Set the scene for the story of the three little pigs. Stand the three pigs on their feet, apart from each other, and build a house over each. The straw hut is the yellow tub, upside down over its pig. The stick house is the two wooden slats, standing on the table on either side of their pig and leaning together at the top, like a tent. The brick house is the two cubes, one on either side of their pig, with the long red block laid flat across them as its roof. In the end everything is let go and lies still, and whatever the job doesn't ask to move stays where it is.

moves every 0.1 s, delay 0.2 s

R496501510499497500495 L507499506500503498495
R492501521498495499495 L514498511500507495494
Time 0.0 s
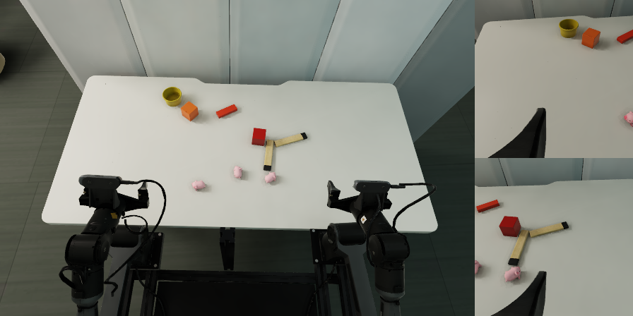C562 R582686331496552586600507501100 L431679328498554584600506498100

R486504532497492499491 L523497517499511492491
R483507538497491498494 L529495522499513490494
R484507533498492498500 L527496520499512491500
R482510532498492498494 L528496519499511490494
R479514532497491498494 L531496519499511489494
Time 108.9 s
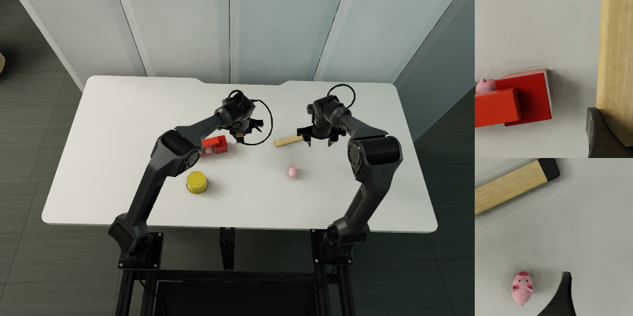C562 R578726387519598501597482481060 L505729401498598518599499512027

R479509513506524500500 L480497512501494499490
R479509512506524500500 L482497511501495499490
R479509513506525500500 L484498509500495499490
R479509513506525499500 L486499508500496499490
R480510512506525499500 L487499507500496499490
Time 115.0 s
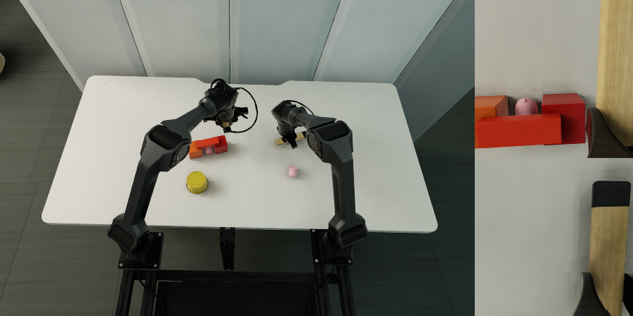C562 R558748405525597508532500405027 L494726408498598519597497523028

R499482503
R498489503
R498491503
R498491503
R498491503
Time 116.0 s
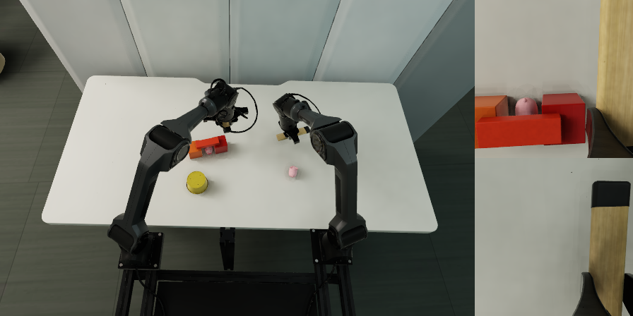C562 R558741406525597508532500405027 L494726408498598519597497523028

hold
R501498495500501504490 L506503495498498497490
R502497491499503508490 L511506490496497494490
R505495485499505514490 L520509483492494489490
R508496482498507517490 L528510478490493486490
R510495479499508520490 L534508475488491484490
R509494477499509522490 L538508474487490483490
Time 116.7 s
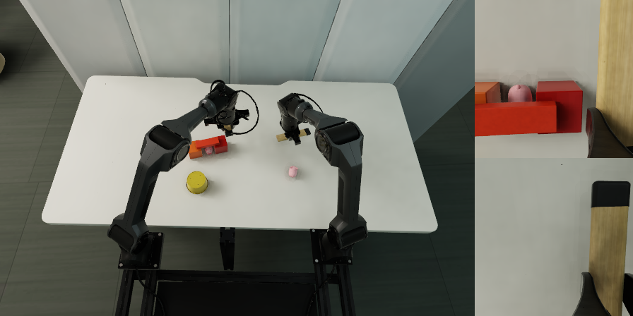C562 R557739402516599506529501404027 L497728404503599513596493526028

R508492477499509523490 L540507473487489482490
R508492477499510524490 L541507472486489482490
R508492477500510524490 L540505473485488483490
R508492477500510523490 L540501474485488483490
R508492477500510523490 L540499476485488484490
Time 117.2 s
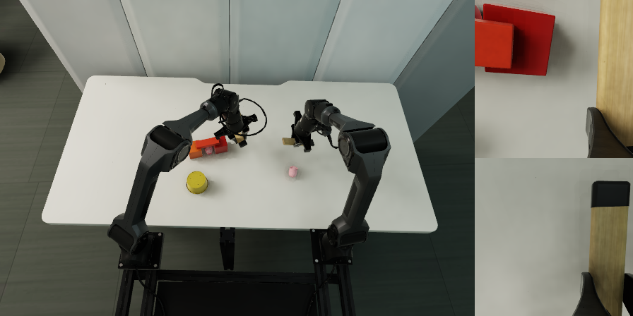C562 R561734392482598504514507401027 L511731391526596493587479544028

R508491478499510523490 L539498476485487484490
R509491478499510523490 L538496478485487484490
R509491477499510523490 L537494479485487485490
R508490475499510523490 L536492482485486485490
R507490474498510524490 L535491483484486485490
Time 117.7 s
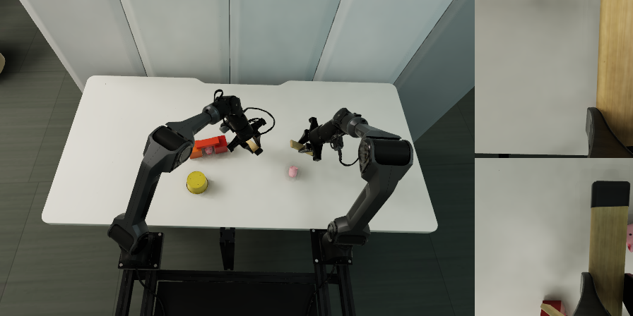C562 R564729383453588510497509400027 L524729382547586480573475563028

R507490474498510524490 L534490485483486486490
R507489474498510524490 L533488487483486486490
R505492476498509523490 L532487489483486487490
R503494478499508523490 L531487490483486487490
R499503483499507520490 L529486492483486487490
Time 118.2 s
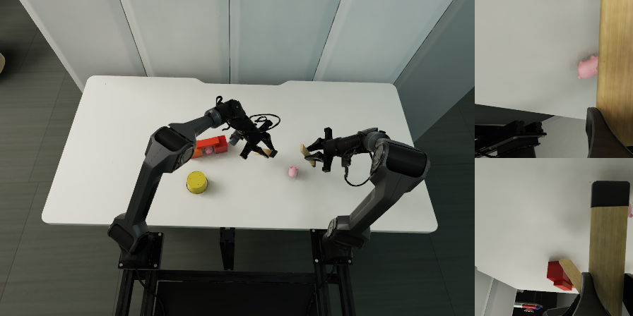C562 R567724373430569517481505402027 L536724375566570473555479581028

R495513487499506517490 L528486493483485487490
R493516492498504512490 L526489495483486488490
R494515494498503507490 L526492497483487489490
R495512496497502505490 L524502498486489492490
R496511496497502503490 L520509499490492494490
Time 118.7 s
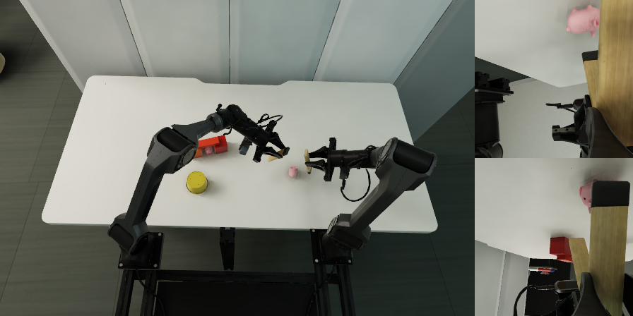C562 R566726370419554523474503403027 L546719373581552473536491593028

R497510495497501503490 L517512498493494496490
R497510495497501502490 L513513498496496498490
R497510495496501502490 L510511498498498499490
R497509495496502501490 L508510498
R497509495496502501490 L507510498
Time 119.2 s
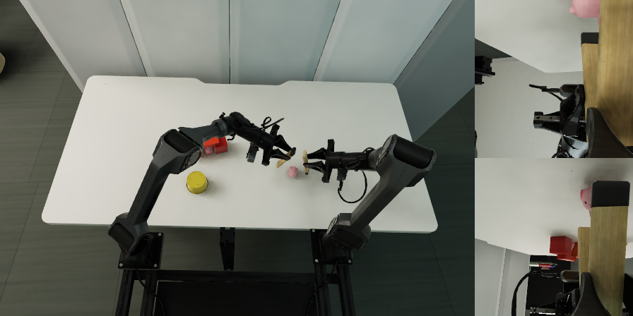C562 R565728370418552524474503403027 L551723373586545475528500596028

R497509495496501501490 L508508499
R497509495497501501490 L508507499
R497508495497501501490 L508504500500499499490
R498507495497501501490 L507501500
R498507494496501501490 L506499501
